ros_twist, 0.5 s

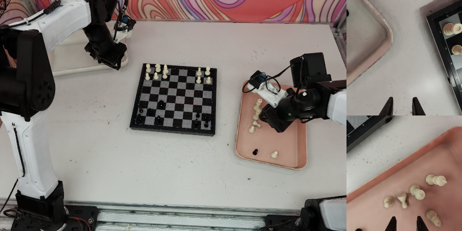R 283 -221 74, 37 29 -88, 72 -69 8, 21. L 434 216 90, 18 -6 -98, -47 -88 -3, 19. Camera -126 1 708, 53 4 -85, 5 -100 -1

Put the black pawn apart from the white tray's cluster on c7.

right_twist: {linear: {x: 0.003, y: -0.011, z: -0.030}, angular: {x: 0.05, y: -0.01, z: 0.26}}
right_gripper: {position: 0.022}
left_twist: {linear: {x: 0.082, y: 0.097, z: -0.012}, angular: {x: -0.06, y: -0.12, z: 0.34}}
left_gripper: {position: 0.018}
